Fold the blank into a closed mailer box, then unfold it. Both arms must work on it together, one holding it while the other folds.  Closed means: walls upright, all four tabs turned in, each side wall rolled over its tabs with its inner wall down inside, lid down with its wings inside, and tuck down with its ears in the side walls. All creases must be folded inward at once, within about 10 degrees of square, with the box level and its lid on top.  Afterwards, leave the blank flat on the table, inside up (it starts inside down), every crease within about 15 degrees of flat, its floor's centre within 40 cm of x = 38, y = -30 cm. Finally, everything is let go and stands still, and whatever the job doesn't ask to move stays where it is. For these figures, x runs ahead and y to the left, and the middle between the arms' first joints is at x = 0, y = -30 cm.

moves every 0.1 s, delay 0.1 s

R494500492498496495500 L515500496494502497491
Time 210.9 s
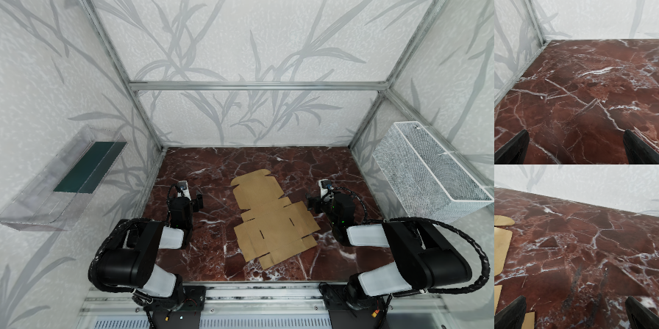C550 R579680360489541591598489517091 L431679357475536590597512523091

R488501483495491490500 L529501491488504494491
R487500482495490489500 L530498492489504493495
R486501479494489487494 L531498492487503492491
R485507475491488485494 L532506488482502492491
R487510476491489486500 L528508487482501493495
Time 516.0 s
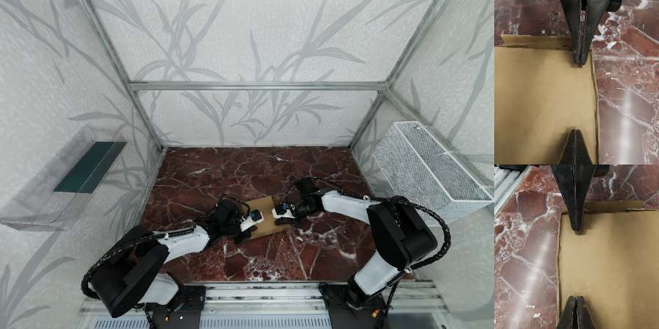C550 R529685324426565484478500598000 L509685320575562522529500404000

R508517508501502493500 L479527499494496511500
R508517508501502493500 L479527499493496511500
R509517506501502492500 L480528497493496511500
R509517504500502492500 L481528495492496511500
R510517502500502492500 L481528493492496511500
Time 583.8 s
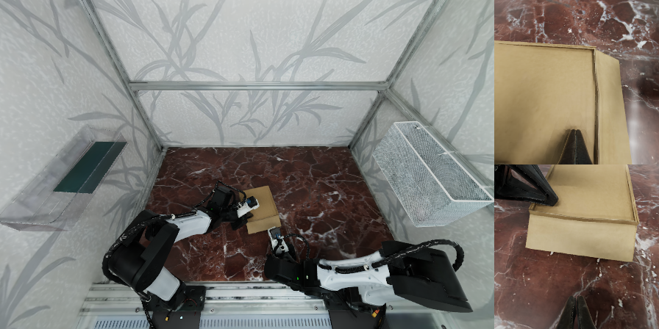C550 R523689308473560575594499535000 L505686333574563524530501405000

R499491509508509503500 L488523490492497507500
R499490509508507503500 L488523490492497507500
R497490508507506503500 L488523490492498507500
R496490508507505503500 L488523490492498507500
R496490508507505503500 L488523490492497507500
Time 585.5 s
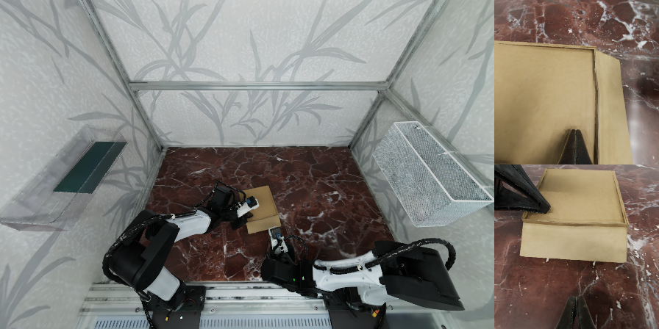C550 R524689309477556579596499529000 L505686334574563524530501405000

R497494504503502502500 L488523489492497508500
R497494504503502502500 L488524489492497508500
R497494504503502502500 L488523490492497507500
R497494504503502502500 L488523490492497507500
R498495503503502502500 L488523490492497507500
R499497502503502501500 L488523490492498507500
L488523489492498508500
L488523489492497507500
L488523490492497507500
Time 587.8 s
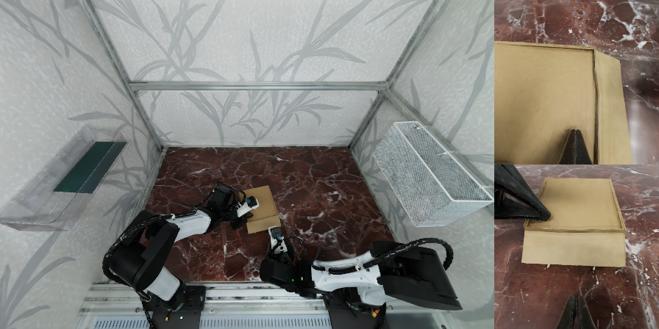C550 R523687310478553582596500527000 L505686334574562524530501405000

L500491499
L500487499
L501483500
L502478501
L503474503503500498500
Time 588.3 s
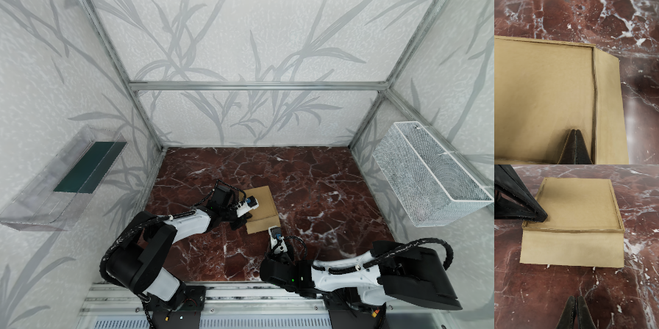C550 R523687310478553582596500527000 L504686333572565523531499405000

L503474506498496494500
L502477509492492491500
L501481511487488488500
L501481510484486486500
L502482509482486485500
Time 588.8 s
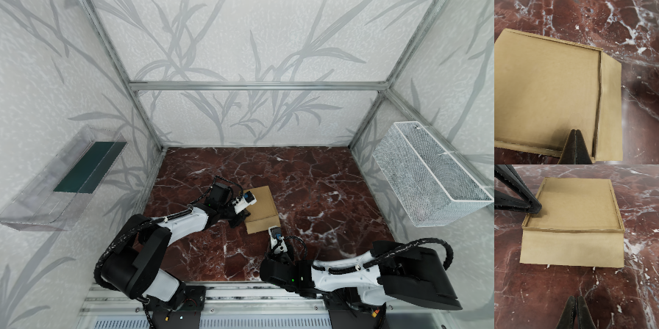C550 R523687310478553582596500527000 L502683334572566523540489409000

L503483509481487484500
L504483510481487484500
L504484509481487484500
L504483509481486483500
L504482510482486483500
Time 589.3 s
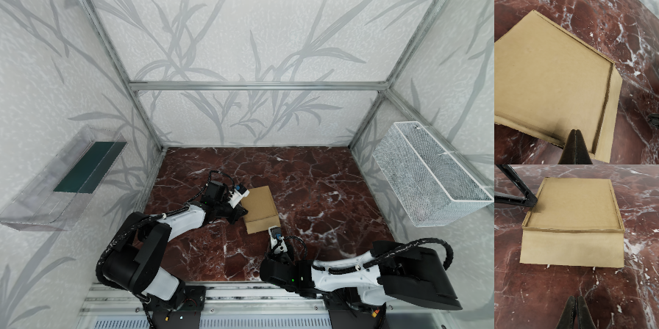C550 R523687310478553582596500527000 L499682336575563522554461425000

L503483511482486483500
L503484511482486484500
L503485511482486484500
L503484511482487484500
L502484511482487484500
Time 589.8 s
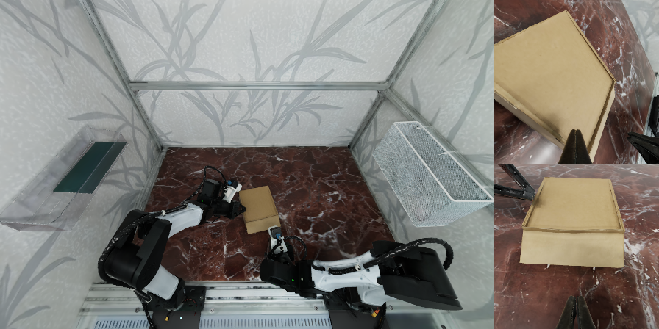C550 R523687310478553582596500527000 L498681338578558523561437452000

L502484511482486484500
L502484511483486484500
L502484510483486484500
L501486510483486484500
L500488508482487484500
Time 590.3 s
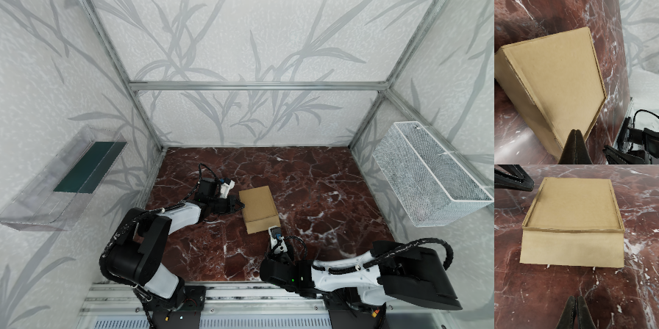C550 R523687310478553582596500527000 L496679342581553525558421482000

L499490507481487484500
L499490507481487485500
L502494505487491488500
L504497503494495491500
L505500501498499493500
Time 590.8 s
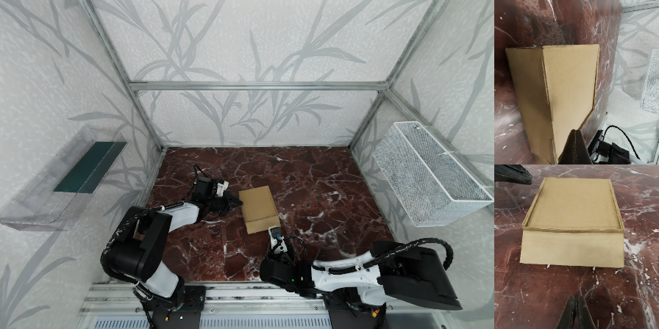C550 R523687310478553582596500527000 L495679344582550528549413510000

L505500501501500495500
L505499502503501495500
L505499502504502496500
L505498501504502496500
L505496501504502496500
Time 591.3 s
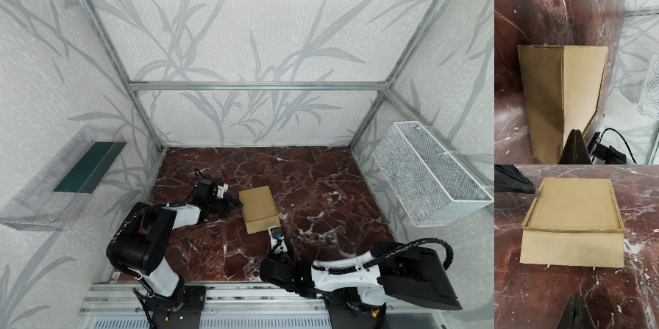C550 R523687310478553582596500527000 L495683344582549529546413516000

L505493500504502496500
L505492500504502496500
L505492500504502497500
L505492500504502497500
L505493500503502497500
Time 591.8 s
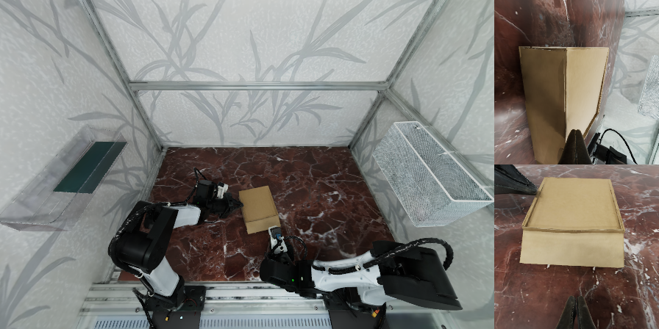C550 R523687310478553582596500527000 L495683345583548529546413515000

L504492500504502497500
L504492500504502497500
R495504501 L506494500504503497500
R491507502502501500500 L508496500503503497500
R486510503503502501500 L506499499503503498500
R485509504505503502500 L504502499503502498500
R485506505506504504500 L503503499503502499500
R485505505506504505500 L502505498502502499500
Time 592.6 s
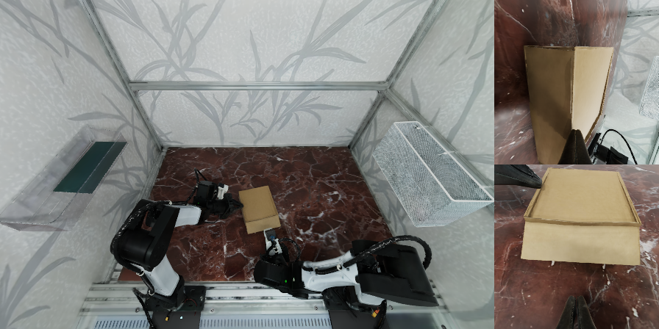C550 R519692310479553582596496526000 L495685345582549528546413516000

R488503507505504505500 L501504498
R492503509505503504500 L501504497
R495502510504503504500 L499504496
R497502511504502503500 L498505495
R498501510503502502500 L497505495501501501500
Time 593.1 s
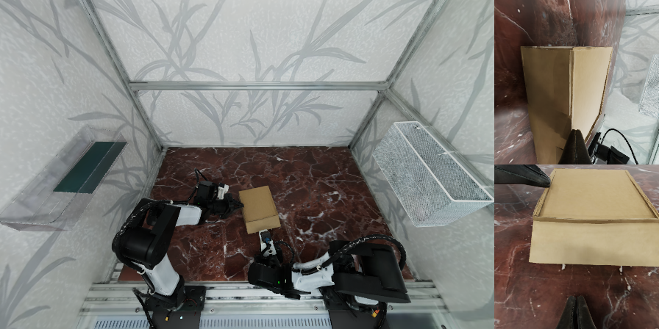C550 R515696311479549585597499525000 L495685345583548528546412515000

R499499509503502502500 L495505494
R501498506 L492505494
R501497505 L490506494
R503498505 L489506493
R503498505 L492506493
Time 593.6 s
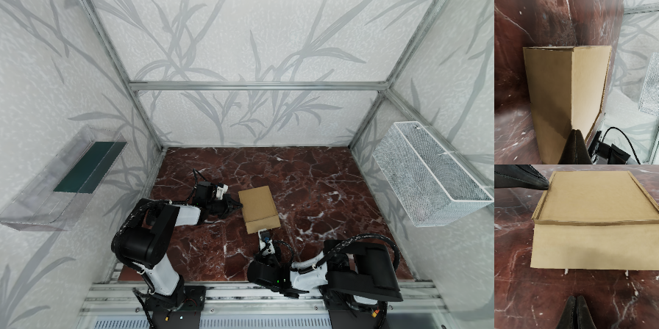C550 R514696312478547585597501525000 L494685344584547528545412513000

R504499505 L494506494
R504499504 L496506494
R504499504 L496506494
R504499504 L496506494
R504499504 L496506494
R504499504 L496506494
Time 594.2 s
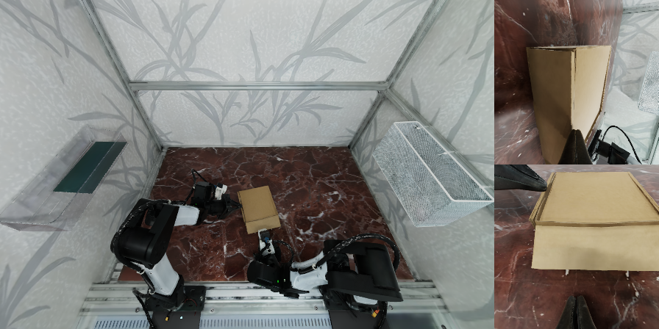C550 R513696312478547585597501525000 L493685344584546528544411512000

R504499504 L497505495
R504499504 L498505495
R504500504 L499505495497500502500
R503500503 L500505495497499501500
R502500502 L500505496497499501500
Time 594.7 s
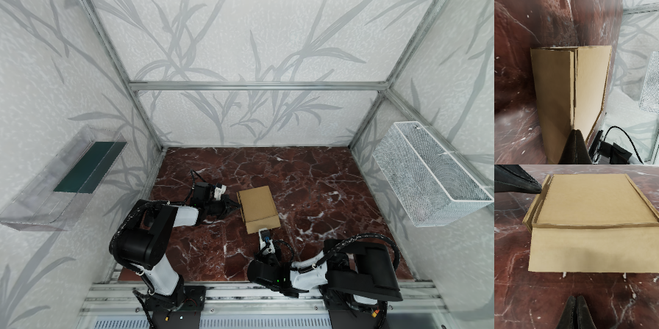C550 R514696313479546586597501523000 L492685344584547529545412512000

L500505496497500501500
L500505496497500501500
L500505496497500501500
L500505496497500501500
L500505496497500501500
L500505496497500501500
L500505496497500501500
R501504505 L500505496
R501507510 L500504497
R499507513 L500504497
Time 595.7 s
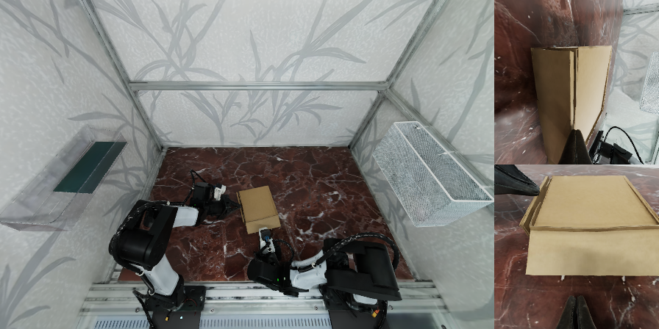C550 R514696314480546587597500523000 L492685344583547529545412512000

R497505512 L500504497
R493502510498497500500 L499504497
R491501510498497501500 L499504498
R489495508501496502500 L499504498
R489490505504496503500 L500504497
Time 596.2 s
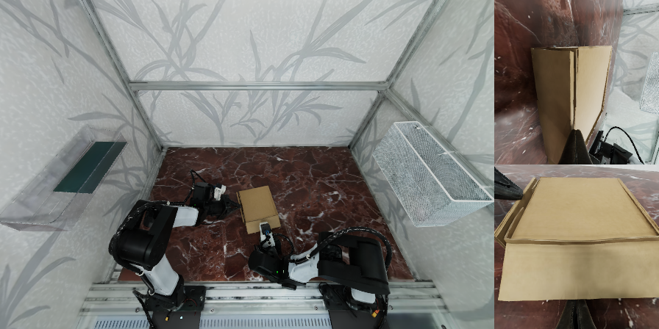C550 R516697321483545588598498520000 L492685344583547529545412512000

R489485503506496503500 L500504497
R490482504508497504500 L499504497
R493479506509498503500 L499504498
R495476508509499503500 L499504498
R496475510509499503500 L499504498
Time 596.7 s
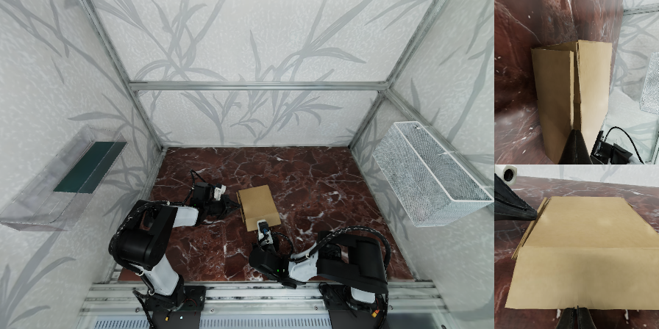C550 R513692322479538590597498523000 L492685344583547529545412512000

R497473511509500504500 L500504497
R496470513508500504500 L500504497
R495466514506500504500 L500504497
R494463516505499504500 L499504498
R492459516505499505500 L499504498
